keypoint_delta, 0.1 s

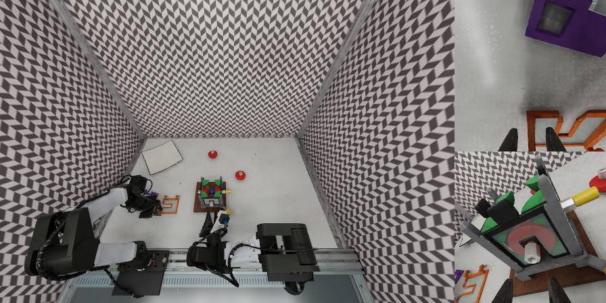R -74 693 207, -15 21 97, 86 51 2, 30. L -350 774 243, 26 97 2, -2 -1 100, 24. Camera 799, -1 77 63, 100 1 0

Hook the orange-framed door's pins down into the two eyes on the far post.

R500500500496498500504502500 L500500500501500495501500504
